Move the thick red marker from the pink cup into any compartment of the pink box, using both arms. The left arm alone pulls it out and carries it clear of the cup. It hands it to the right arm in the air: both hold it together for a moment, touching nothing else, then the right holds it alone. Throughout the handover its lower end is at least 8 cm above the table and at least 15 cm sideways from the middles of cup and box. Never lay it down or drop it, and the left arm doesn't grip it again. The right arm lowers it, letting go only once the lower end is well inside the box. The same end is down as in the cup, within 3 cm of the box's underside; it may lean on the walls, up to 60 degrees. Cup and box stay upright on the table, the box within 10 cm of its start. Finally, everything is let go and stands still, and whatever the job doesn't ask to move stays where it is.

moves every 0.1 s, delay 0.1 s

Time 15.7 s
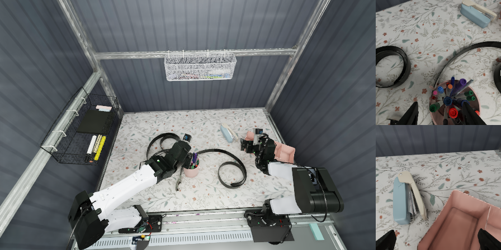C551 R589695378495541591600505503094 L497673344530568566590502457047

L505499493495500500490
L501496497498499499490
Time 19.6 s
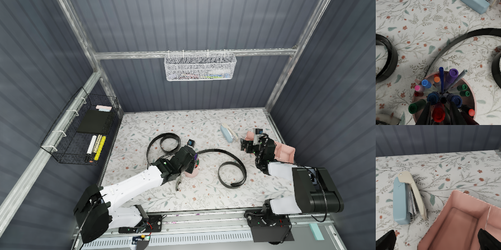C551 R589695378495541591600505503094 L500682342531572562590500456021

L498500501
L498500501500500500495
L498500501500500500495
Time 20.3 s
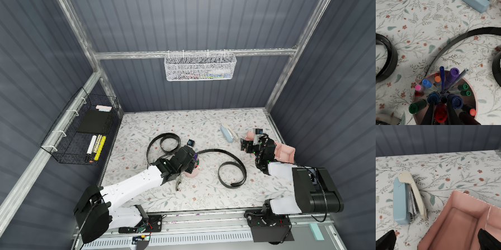C551 R589695378495541591600505503094 L500683342531572562589500455014

L499499501501500500495
L498496500501500500505
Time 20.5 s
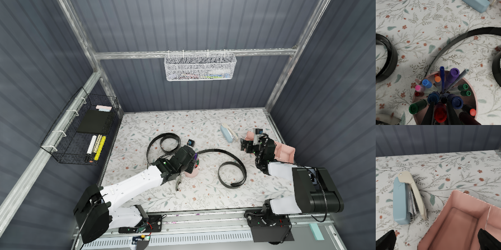C551 R589695378495541591600505503094 L500683342531572562589500455014

L498493500
L497487500
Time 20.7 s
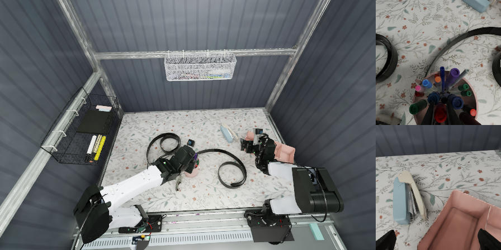C551 R589695378495541591600505503094 L500683342531572562589500455014

L497482499
L496474499
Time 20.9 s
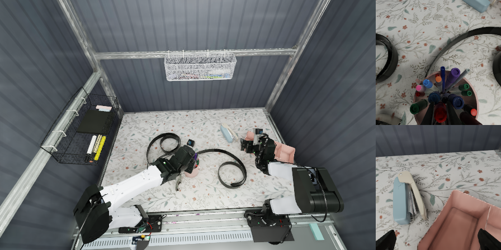C551 R589695378495541591600505503094 L499682342531573562589500455014

L497467499
R495495497502496500500 L497462500
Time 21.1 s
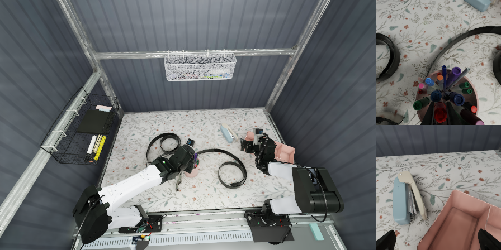C551 R589695378495541591600505503094 L499680342530573561589501455014

R490491494503492501500 L496461499501501499500
R482483489506485501495 L495459498500503500500
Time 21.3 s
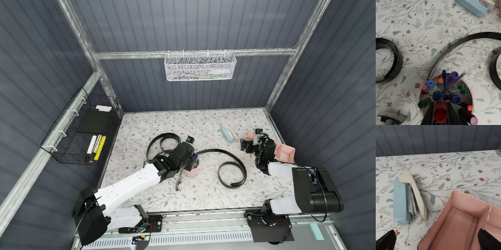C551 R589695378494541591600506504094 L499675342531572562589500455014

R475475486509480501495 L494456496500506500500
R471470483511476502490 L494453495499509500500
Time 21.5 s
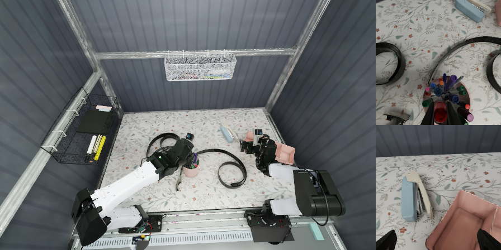C551 R586693376488539591599506510091 L498669343532572562589500454014

R468471481511474502490 L494452494499511500500
R465471480511472502490 L495450493499517500500
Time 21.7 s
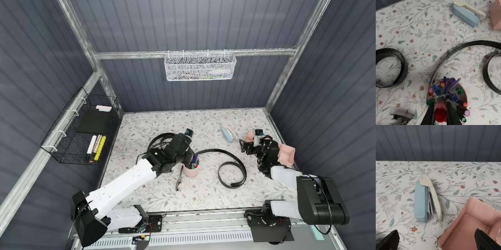C551 R583688374478533592598507521084 L497662343534571561587500452014

R464471479511471501490 L496449491499521501500
R463472478511470501490 L501451491498528502500
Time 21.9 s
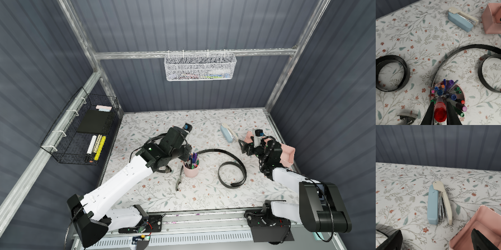C551 R578683372466528590594507533077 L496653344539570560584499446014

R464473477511470501491 L506454490498532503500
R463474478510470502490 L528472501497534503500
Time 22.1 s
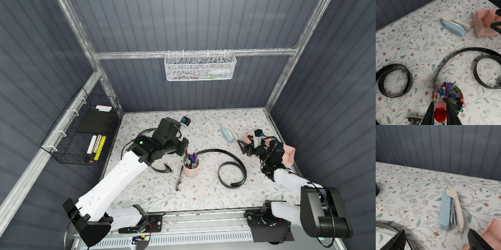C551 R574679369454522586589505546070 L495643345545569557578500438014

R463473480510470502492 L547487509497534502500
R461471484511470502490 L563504519497532501500
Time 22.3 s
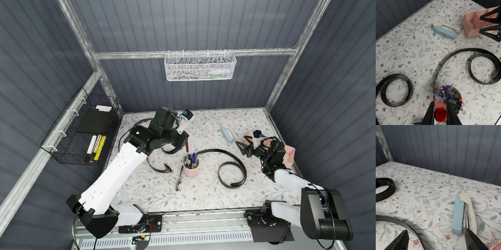C551 R569677366443519580582505557063 L499637347552569550568501427014

R461467489512470502493 L568512524498529499500
R461471495511471501493 L569517525499526497500
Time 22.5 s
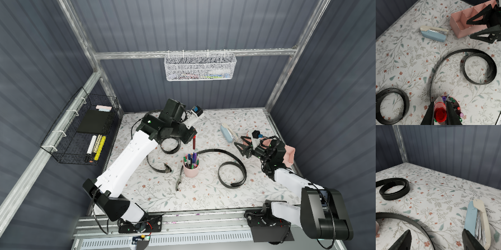C551 R564674364433516572574505567057 L509640353557572540557500418014

R459476497510471501500 L569517525501523495500
R464481499508475501500 L568518524502522494500
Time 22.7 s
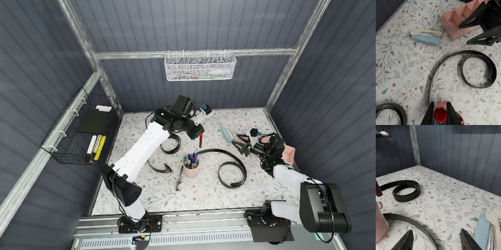C551 R559671364424513563564503577053 L518645359561573532548498412014

R471485500507480501500 L567519524503520494500
R481488499506487500500 L556514519503517494500
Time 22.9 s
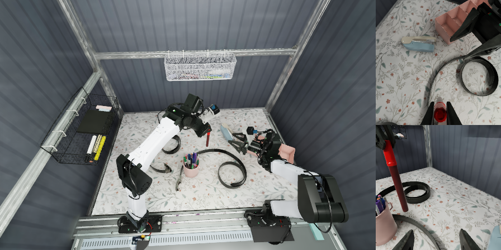C551 R554670365417511554555502584052 L527650365564572526540498408014

R489489498505491500500 L546510513503514494500
R493490498504495500500 L530501502502510495500
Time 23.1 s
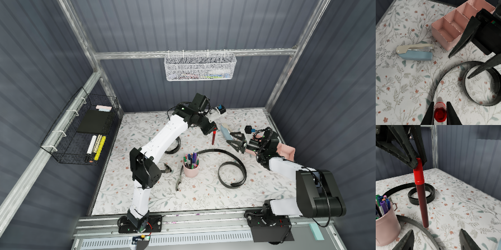C551 R552669365414510550550501586052 L535655369566572522534498406014

R495492499504496500500 L519493496502507495500
R495493500503497500500 L513490493501506496500
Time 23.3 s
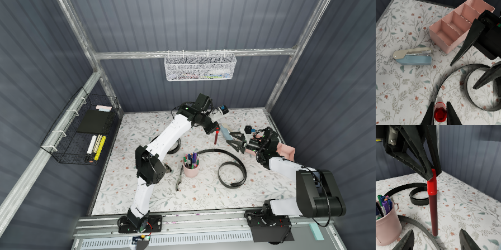C551 R551669364413510549549500587052 L538657371567571520530498405014

R495493500503497500500 L512490493501505496500
R496494500503497500500 L511491493501504497500
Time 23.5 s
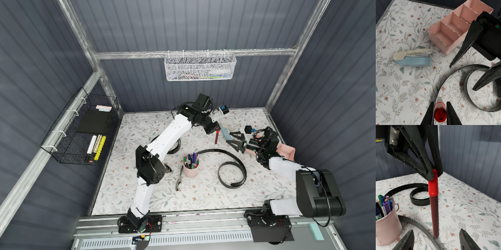C551 R551668364413509548548500588052 L539656371568570520529499404014

R498496500 L510496493499504498500
L509497494499503498500
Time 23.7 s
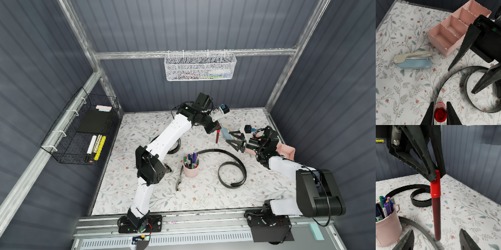C551 R550667364412508547547498588052 L539655371569569520528500404014

L505500496
L501503498
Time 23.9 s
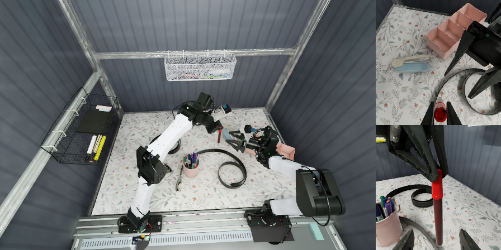C551 R550667364412508546546498589052 L541653370571568519526499404014

L500503499
L499503500
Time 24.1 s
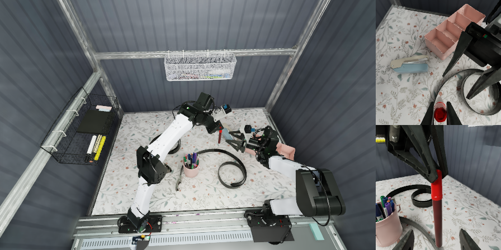C551 R550667364412508546546498589052 L541653370571568518526499403014

L499503500
L499503500
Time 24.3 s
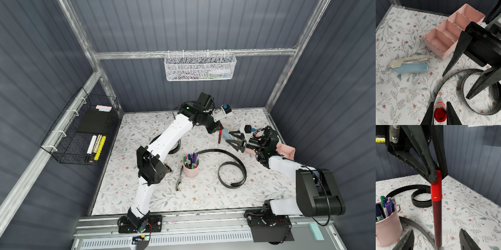C551 R550667364412508546546498589052 L541654369571568518526499403014

L499502500
L499502500
L499502500
L499502500
hold
L499502500
hold
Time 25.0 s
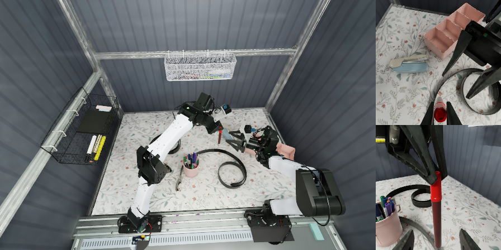C551 R550667364412508546546498589052 L541654369571568518526498403014

hold
hold
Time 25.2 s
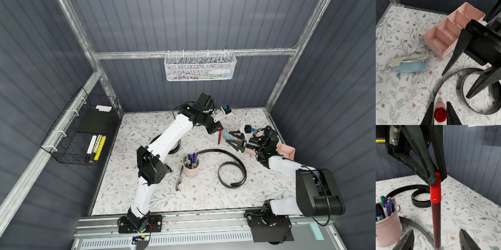C551 R550667364412508546546498589052 L541654369571568518526498403014

hold
R496500502
R492501504
R486502507500501499494
R482502510501502498494
